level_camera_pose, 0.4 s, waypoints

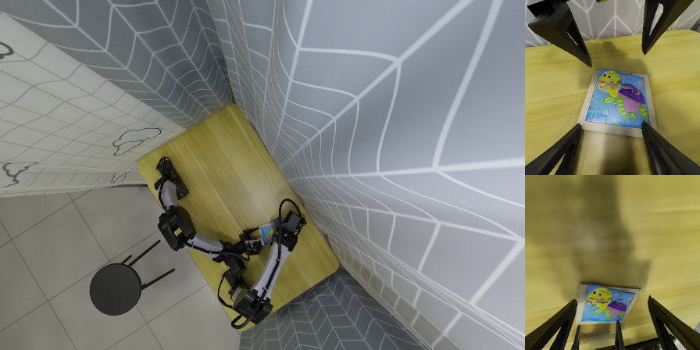R 94 1031 -229, 8 99 -14, 48 -16 -86, 89. L -14 1061 -262, 79 54 30, 36 0 -93, 77. Camera 1078, 0 100 4, 100 0 0
R523758193508599486548484414089 L497765185579554530536500407077

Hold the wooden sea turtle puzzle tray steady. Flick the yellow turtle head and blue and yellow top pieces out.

R520758197508599490594489469060 L494772185574561528533503406077
